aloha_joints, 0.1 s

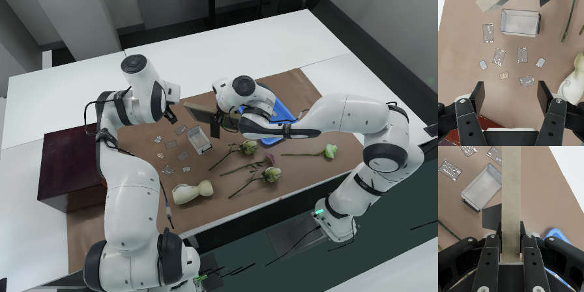R joints 28 0 16 -105 -20 128 -2, 505 20 324, 46 9 -88, 75 -57 34, 21. L joints -15 -17 -7 -106 -6 105 55, 501 234 405, 23 -14 -96, -93 -33 -17, 65. Camera -121 250 1150, 48 -18 -86, -35 -94 0
[-0.254, -0.297, -0.117, -1.854, -0.106, 1.837, 0.967, 0.74, 0.495, -0.001, 0.277, -1.840, -0.356, 2.233, -0.034, 0.24]

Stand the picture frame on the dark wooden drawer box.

[-0.357, -0.342, -0.079, -1.952, -0.264, 1.956, 1.331, 0.72, 0.502, -0.105, 0.267, -1.962, -0.163, 2.357, -0.400, 0.00]
